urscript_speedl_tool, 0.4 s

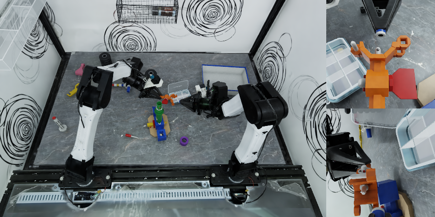R 115 781 533, -90 32 31, 29 95 -14, 11. L 2 791 572, 84 48 -26, -31 2 -95, 13. Camera 860, 2 85 53, 100 -3 0

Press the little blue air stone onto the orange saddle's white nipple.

speedl(in_tool([-0.003, 0.004, 0.017, 0.01, -0.01, 0.01]), a=5) # right
rq_move(255) # right
speedl(in_tool([0.000, 0.000, 0.000, 0.00, 0.00, 0.00]), a=5) # left
rq_move(255) # left
